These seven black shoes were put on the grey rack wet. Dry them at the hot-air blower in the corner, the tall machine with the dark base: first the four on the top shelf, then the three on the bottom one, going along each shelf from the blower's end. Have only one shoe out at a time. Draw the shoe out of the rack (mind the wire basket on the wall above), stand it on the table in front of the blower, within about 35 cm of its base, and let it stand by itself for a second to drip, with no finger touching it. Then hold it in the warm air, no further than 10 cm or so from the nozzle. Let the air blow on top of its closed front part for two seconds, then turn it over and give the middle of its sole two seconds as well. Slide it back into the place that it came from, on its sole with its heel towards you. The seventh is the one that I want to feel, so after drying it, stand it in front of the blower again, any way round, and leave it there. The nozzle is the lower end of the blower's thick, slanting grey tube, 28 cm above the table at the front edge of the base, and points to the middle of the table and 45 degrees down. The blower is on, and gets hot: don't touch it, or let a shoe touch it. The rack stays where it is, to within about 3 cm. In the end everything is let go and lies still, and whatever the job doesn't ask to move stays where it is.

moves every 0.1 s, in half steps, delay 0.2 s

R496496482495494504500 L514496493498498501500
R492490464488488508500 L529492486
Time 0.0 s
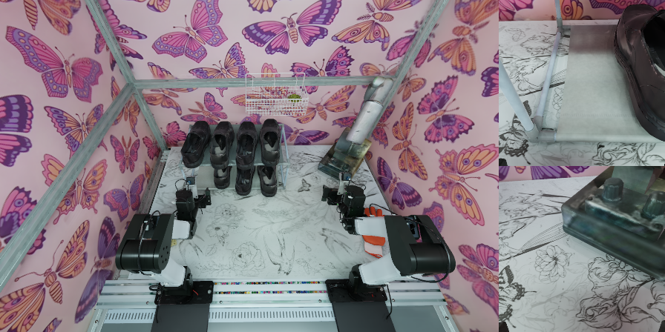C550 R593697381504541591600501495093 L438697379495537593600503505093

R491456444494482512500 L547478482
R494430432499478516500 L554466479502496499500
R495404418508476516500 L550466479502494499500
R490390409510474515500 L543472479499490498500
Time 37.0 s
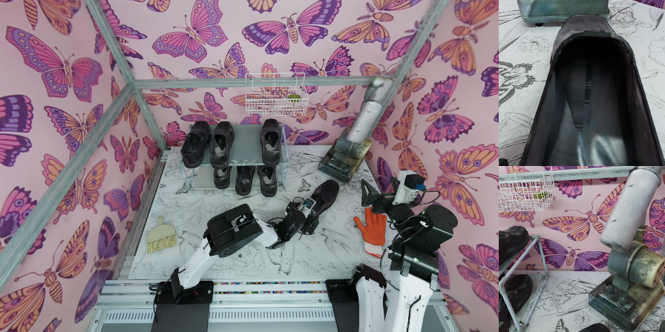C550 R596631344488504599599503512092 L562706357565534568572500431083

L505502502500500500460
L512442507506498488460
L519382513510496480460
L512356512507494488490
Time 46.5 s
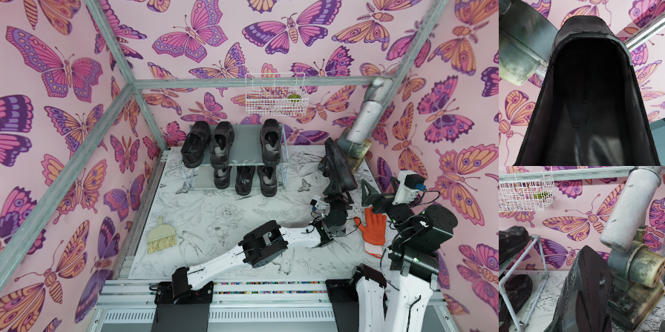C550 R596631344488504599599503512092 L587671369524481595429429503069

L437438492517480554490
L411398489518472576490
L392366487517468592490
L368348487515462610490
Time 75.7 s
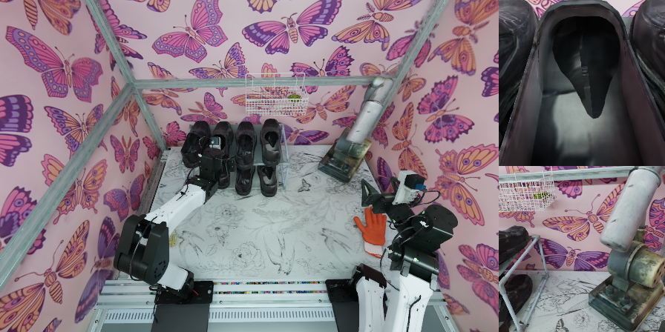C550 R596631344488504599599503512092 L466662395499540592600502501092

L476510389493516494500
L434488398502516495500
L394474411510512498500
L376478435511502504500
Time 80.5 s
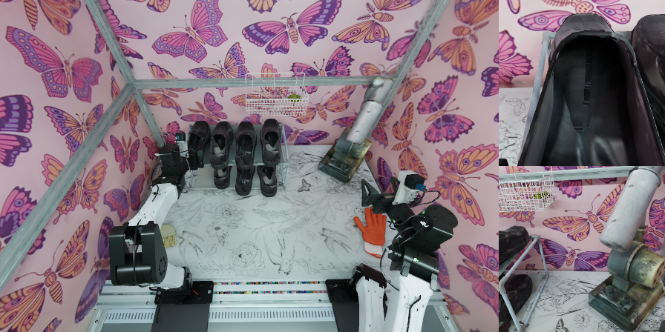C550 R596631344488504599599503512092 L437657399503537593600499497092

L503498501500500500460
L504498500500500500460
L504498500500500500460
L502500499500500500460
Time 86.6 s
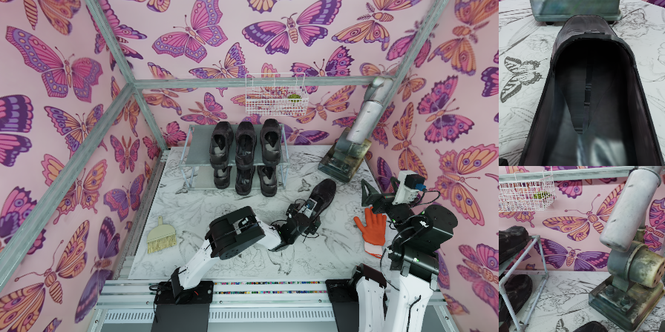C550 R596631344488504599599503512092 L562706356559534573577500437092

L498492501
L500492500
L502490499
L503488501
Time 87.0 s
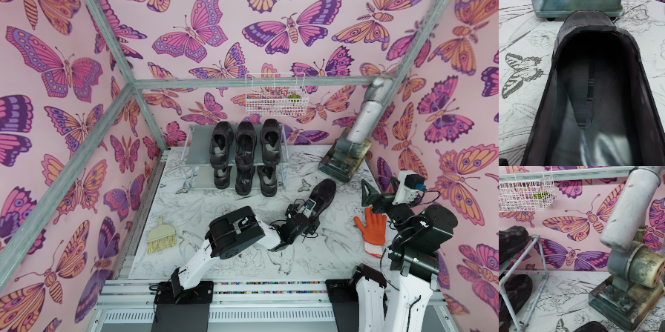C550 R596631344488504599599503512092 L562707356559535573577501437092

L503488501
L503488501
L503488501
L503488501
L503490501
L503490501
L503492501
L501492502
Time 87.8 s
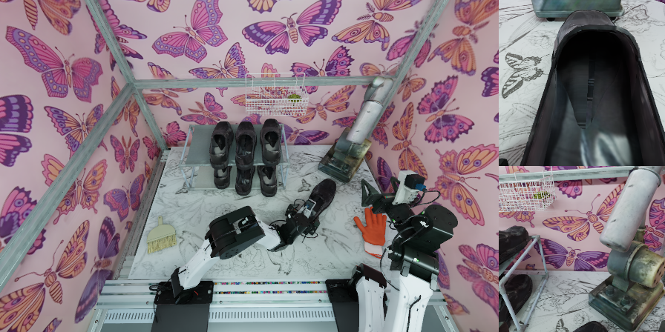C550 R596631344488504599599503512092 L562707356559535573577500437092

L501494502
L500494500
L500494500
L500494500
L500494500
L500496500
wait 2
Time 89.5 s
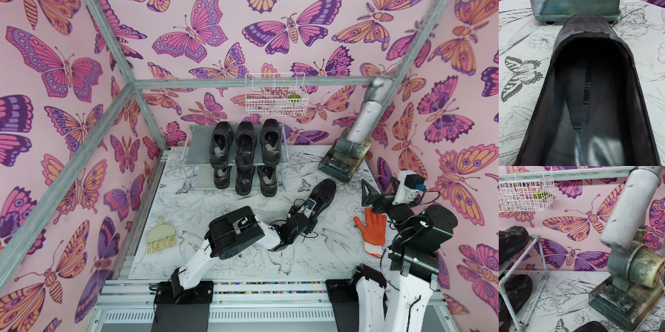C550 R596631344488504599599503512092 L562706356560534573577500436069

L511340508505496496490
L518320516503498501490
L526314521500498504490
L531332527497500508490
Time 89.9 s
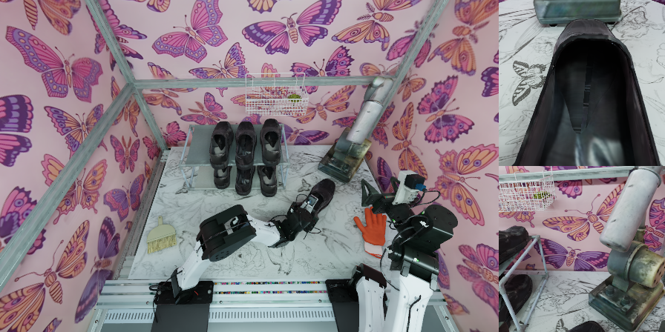C550 R596631344488504599599503512092 L561698356557540571577503436069

L528358531496502511490
L520400528493504517490
L514426524491504522490
L526422527494504512490
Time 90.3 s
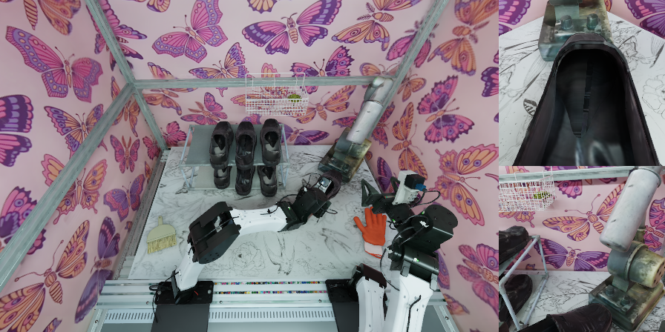C550 R596631344488504599599503512092 L566675360556545570576505436069

L540418534500504500490
L534446526502502495490
L524466517504500494490
L514482511506500493490
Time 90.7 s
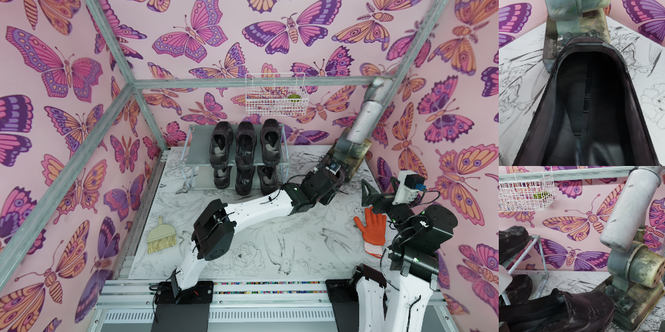C550 R596631344488504599599503512092 L569663364554551567575507434069

L517482512506500493490
L520472515508500489490
L520470515509498487490
L518468516509498487490
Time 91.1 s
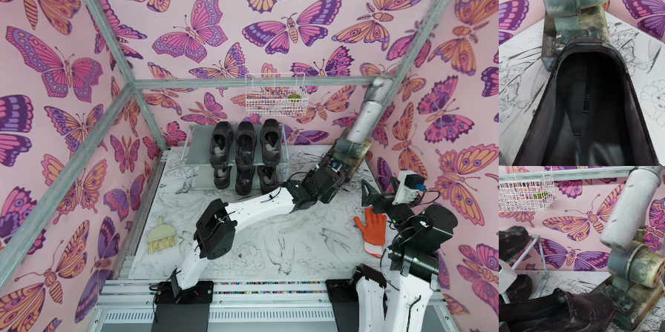C550 R596631344488504599599503512092 L569663363553554565574508433069

L515466513509498487490
L512464512507498488490
L507470510506498490490
L503484505505498496490
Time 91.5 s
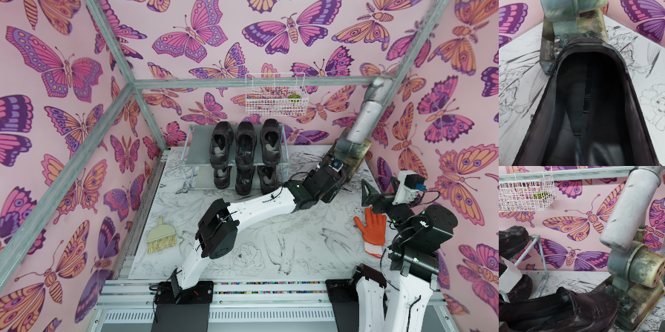C550 R596631344488504599599503512092 L571662364555552566574507433069

hold
L496508500
L496510500
L497508499
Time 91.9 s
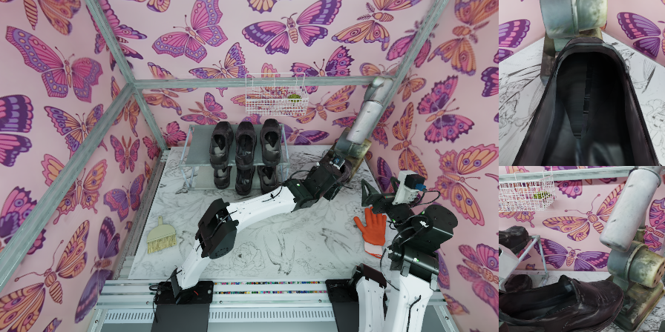C550 R596631344488504599599503512092 L572658366557547567574506433069

L497508499
L496510497
L498510496
L498508496
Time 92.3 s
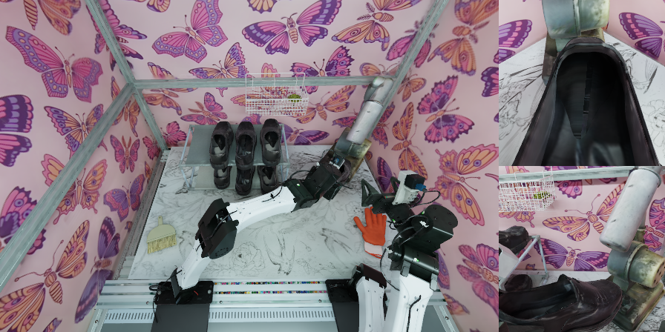C550 R596631344488504599599503512092 L572658366556547568575506434069

L498508496
L498508496
L499508498
L499508498
L499506498
L499504498
L499504498
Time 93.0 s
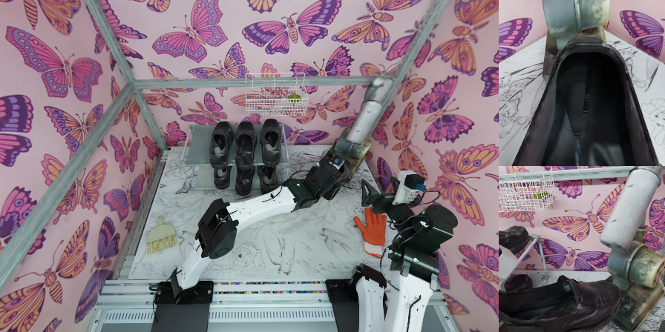C550 R596631344488504599599503512092 L572659366556548568575507434069

L499504498
L502504499
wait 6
L500492496510498484490
L503482492521496470490
L489488481527494463490
L480458472533494453490
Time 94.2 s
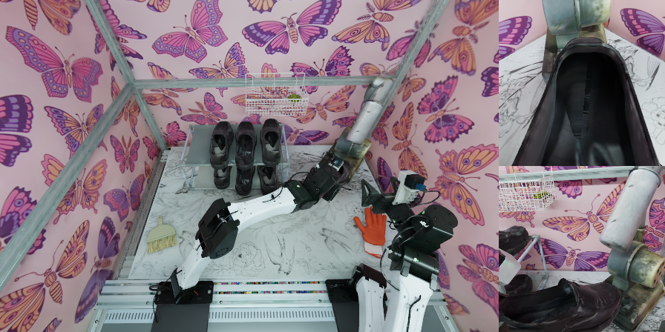C550 R596631344488504599599503512092 L572664366555548568575507434069

L475442461540496439490
L475436461544498428490
L476470469541498432490
L479508479534498442490
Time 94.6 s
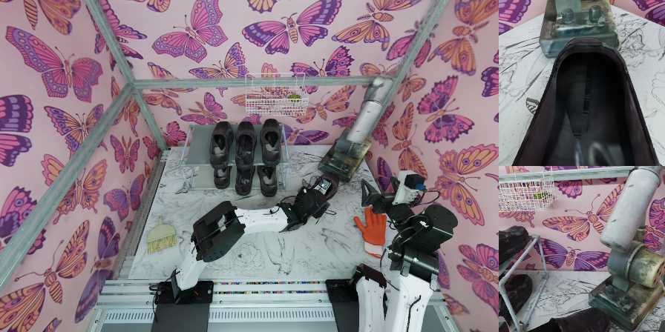C550 R596631344488504599599503512092 L565683360556542572576509436069

L490530494527498454490
L501558502520500468490
L505554502512500479490
L508536503510502484490
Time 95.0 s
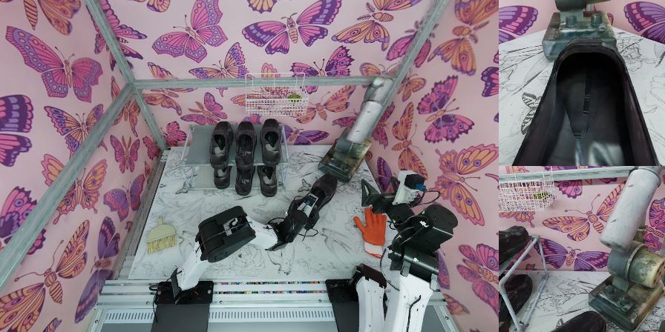C550 R596631344488504599599503512092 L561695356561524576577503437069

L505512502507500486490
L504520500504502494490
L497548495497502508490
L489576490490504520490
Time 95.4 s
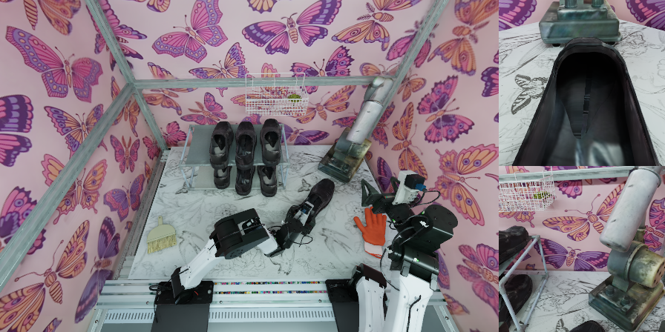C550 R596631344488504599599503512092 L560705356561520577578503437069

L483588488486504527525
L480602485482504533525
L471592472485504529522
L464578462486502527500
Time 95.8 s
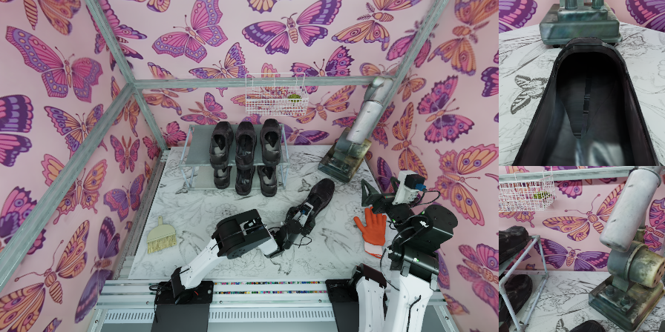C550 R596631344488504599599503512092 L560706356561518577578503437081

L447564445489500523500
L441542433491500518500
L434498416491502509500
L428468408494502505500
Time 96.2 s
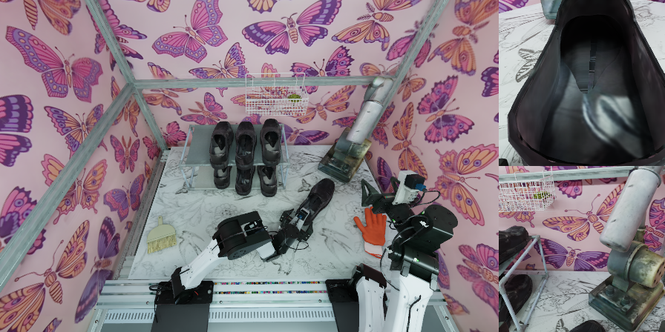C550 R596631344488504599599503512092 L555713352559525577578507438092

L442438419494502496500
L458422434494502487500
L470438455495502489500
L473464466493502494500
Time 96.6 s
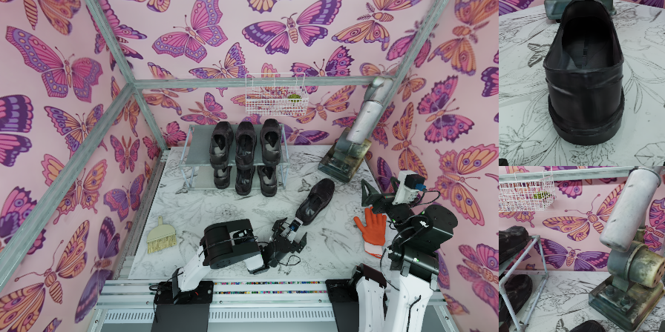C550 R596631344488504599599503512092 L546704338561523576577505436092

L478502477494502505500
L483524484493502512500
L488536488492502515500
L489536490492502515500
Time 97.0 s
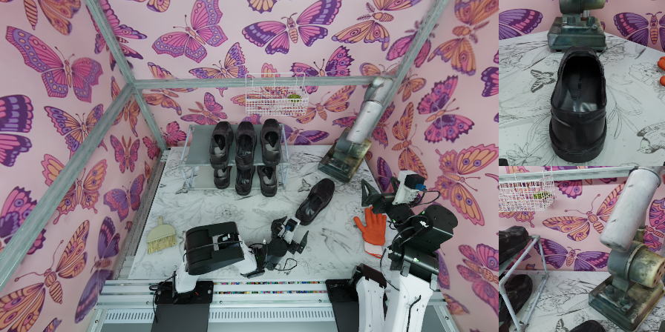C550 R596631344488504599599503512092 L544692335563516576577497436092

L490536489492504515500
L490536487493504517500
L492534488494504516500
L496528491495504513500
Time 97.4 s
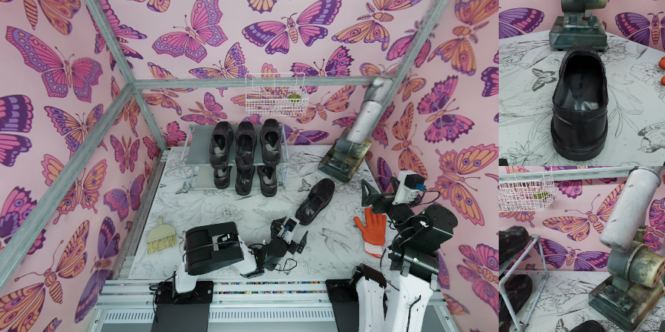C550 R596631344488504599599503512092 L543693334563516576578497437092

L497522495496502511500
L498514496496502506500
L499508498
hold
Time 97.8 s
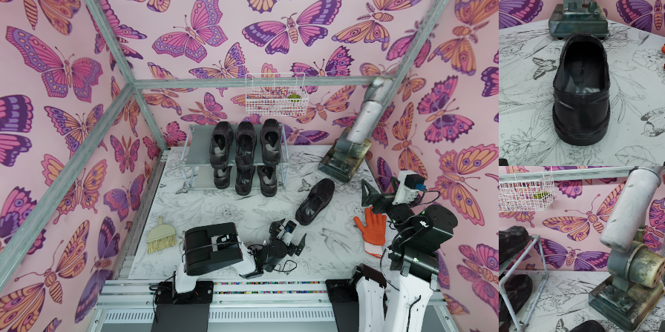C550 R596631344488504599599503512092 L542696333562521575577499437092

hold
hold
hold
L512522516494502507500
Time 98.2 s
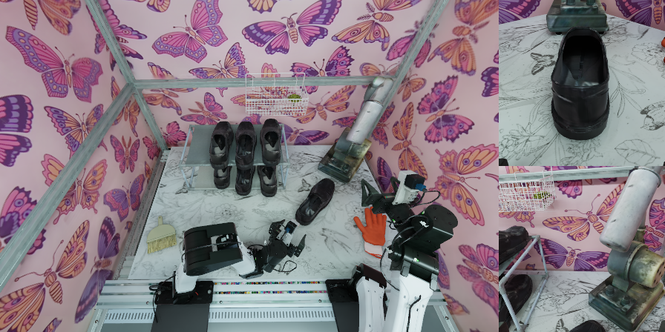C550 R596631344488504599599503512092 L542697333562523575577500436092

L524544531490504516500
L546556556484504518500
L561566582483502519500
L564564585484502518500
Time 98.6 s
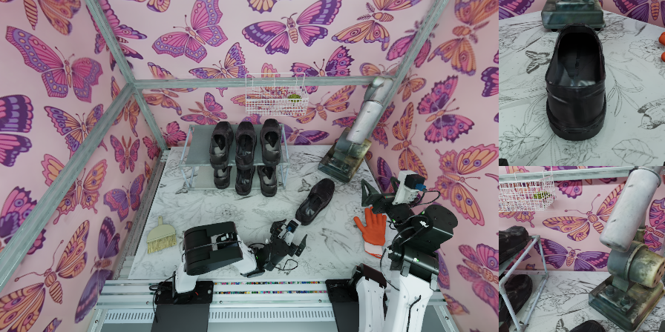C550 R596631344488504599599503512092 L545698335563526573576500435092

L562556579489502514500
L554544563492502511500
L547534553495502509500
L535528541499502507500
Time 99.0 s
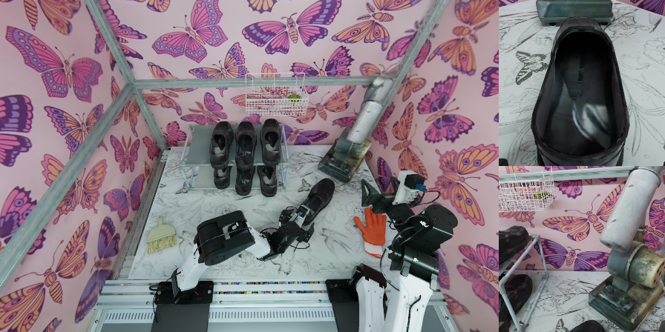C550 R596631344488504599599503512092 L555702348562532572576499435092

L525524535500500504500
L514526524
L506526517499500507500
L503526512499500507500
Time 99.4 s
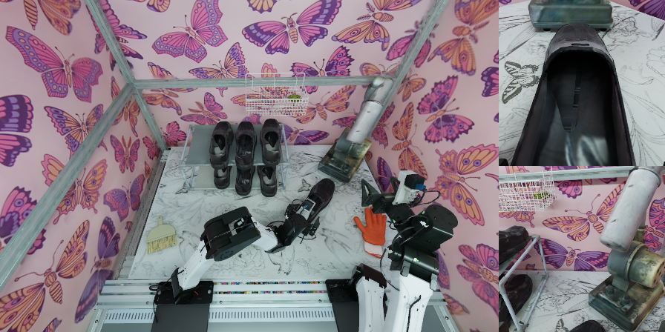C550 R596631344488504599599503512092 L561703354562532571576498435092

L501524511501500506500
L502520513
L502520513
L501518511
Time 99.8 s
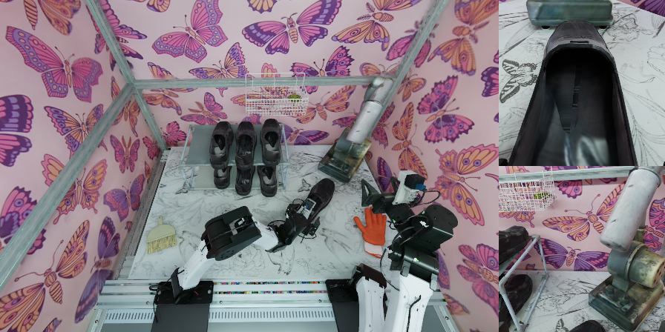C550 R596631344488504599599503512092 L561704354562533571576498434092

L501510506
hold
L503496501
L503496501
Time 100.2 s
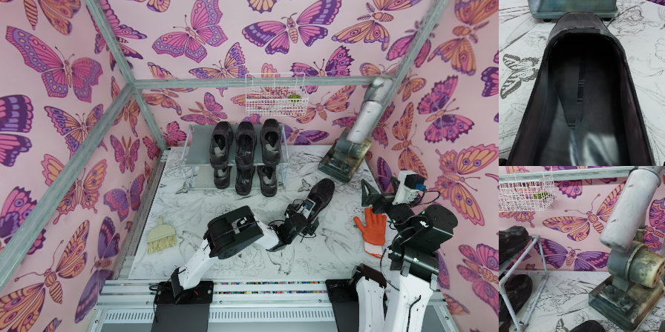C550 R596631344488504599599503512092 L561707356561535571576500435092

hold
hold
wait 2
L499500503500500500460
L499500507500500500460
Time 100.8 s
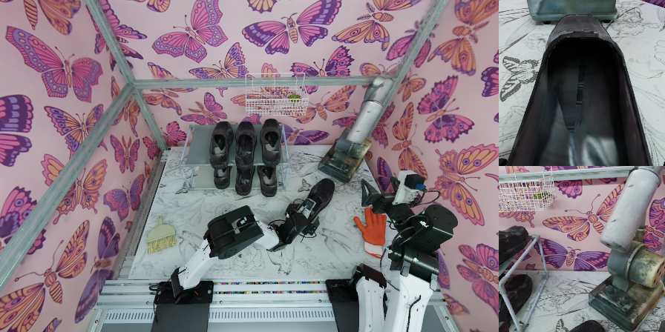C550 R596631344488504599599503512092 L561706356561534571576500435092

L499500507500500500460
L500500504500500500460
L505442511505498491460
L510384517510496480460
